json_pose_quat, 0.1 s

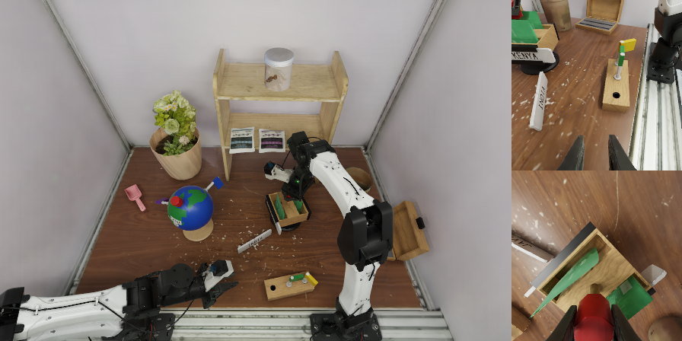R 373 -156 154, 10 20 -97, 88 -48 -1, 30. L 102 27 119, 31 -84 -44, -94 -34 -1, 25. Camera -125 -42 883, 64 0 -77, 0 -100 0
{"right": {"position": [0.373, -0.156, 0.154], "rotation": [0.061, -0.853, -0.508, -0.097], "gripper": 0.030}, "left": {"position": [0.102, 0.027, 0.119], "rotation": [0.301, 0.694, -0.488, 0.436], "gripper": 0.025}}

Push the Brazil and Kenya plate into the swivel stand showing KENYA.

{"right": {"position": [0.377, -0.154, 0.153], "rotation": [0.065, -0.853, -0.508, -0.103], "gripper": 0.014}, "left": {"position": [0.102, 0.026, 0.119], "rotation": [0.302, 0.693, -0.488, 0.436], "gripper": 0.026}}
